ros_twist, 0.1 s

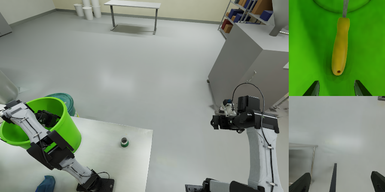R 275 -351 313, 48 -1 -88, 2 -100 2, 92. L 274 575 246, 57 -12 -81, 28 96 5, 51. Camera -105 51 884, 69 3 -72, 7 -100 3

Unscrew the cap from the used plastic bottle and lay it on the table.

right_twist: {linear: {x: 0.000, y: 0.000, z: 0.000}, angular: {x: 0.00, y: 0.00, z: 0.00}}
right_gripper: {position: 0.092}
left_twist: {linear: {x: 0.017, y: -0.014, z: 0.235}, angular: {x: 1.02, y: -0.01, z: -0.45}}
left_gripper: {position: 0.052}
